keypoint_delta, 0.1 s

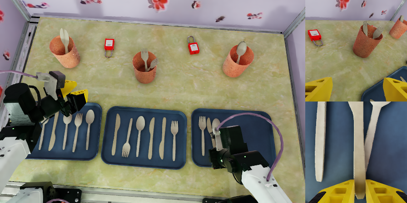R 243 862 110, -3 98 22, 99 1 12, 12. L -228 704 300, 66 34 67, 75 -32 -58, 57. Camera 879, 1 94 34, 100 -1 0

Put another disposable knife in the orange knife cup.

R499492500512500502489500499 L500500500503499497497501503
